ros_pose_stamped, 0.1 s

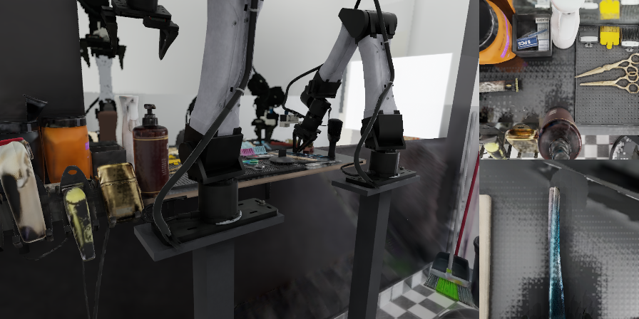R 374 -315 20, 39 15 -91, 33 -94 -2, 30. L 281 258 301, 48 -2 -88, -3 -100 0, 92. Camera -388 451 220, 81 -55 -22, -56 -83 1
right_pose: {position: {x: 0.3742, y: -0.3152, z: 0.0195}, orientation: {x: -0.963, y: -0.163, z: -0.210, w: 0.045}}
right_gripper: {position: 0.0304}
left_pose: {position: {x: 0.2809, y: 0.2584, z: 0.3009}, orientation: {x: 0.969, y: -0.013, z: 0.247, w: 0.005}}
left_gripper: {position: 0.0915}

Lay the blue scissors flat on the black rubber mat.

right_pose: {position: {x: 0.3732, y: -0.3145, z: 0.0153}, orientation: {x: -0.963, y: -0.163, z: -0.208, w: 0.045}}
right_gripper: {position: 0.0298}
left_pose: {position: {x: 0.2810, y: 0.2583, z: 0.3009}, orientation: {x: 0.969, y: -0.014, z: 0.247, w: 0.005}}
left_gripper: {position: 0.0918}
